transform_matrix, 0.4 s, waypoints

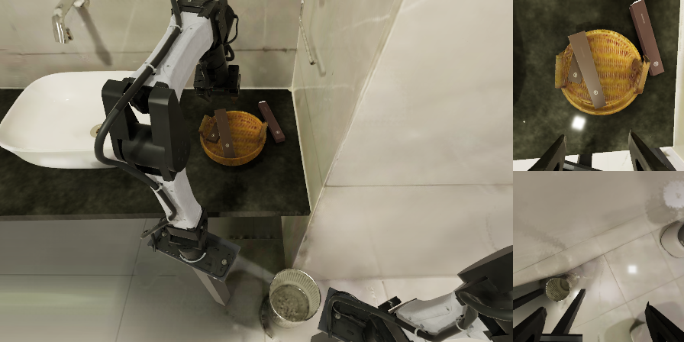R 276 -392 312, 48 1 -88, 0 -100 -1, 92. L 324 299 217, 24 7 -97, 36 -93 2, 56. Camera -146 -15 705, 51 24 -83, 41 -91 0
right matrix: 0.876 0.002 0.482 0.276 -0.002 -1.000 0.009 -0.392 0.482 -0.009 -0.876 0.312; gripper: 0.092
left matrix: 0.902 0.359 0.241 0.324 0.353 -0.933 0.071 0.299 0.251 0.021 -0.968 0.217; gripper: 0.056

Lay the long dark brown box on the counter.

left matrix: 0.779 0.618 0.105 0.362 0.611 -0.786 0.092 0.326 0.140 -0.007 -0.990 0.105
